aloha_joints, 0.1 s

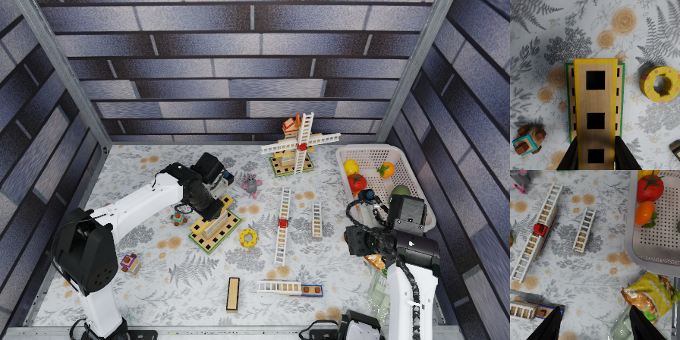R joints -18 50 58 -66 -16 -23, 216 -326 206, 57 10 -82, 16 -99 0, 61. L joints -34 107 90 -57 1 6, 340 71 112, 20 -17 -96, -65 -76 -1, 31. Camera -120 -59 874, 64 0 -77, 0 -100 0
[-0.592, 1.863, 1.562, -0.998, 0.021, 0.105, 0.33, -0.316, 0.872, 1.016, -1.150, -0.278, -0.396, 0.66]

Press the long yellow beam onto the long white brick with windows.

[-0.592, 1.863, 1.560, -0.995, 0.021, 0.105, 0.00, -0.316, 0.872, 1.016, -1.150, -0.278, -0.396, 0.64]
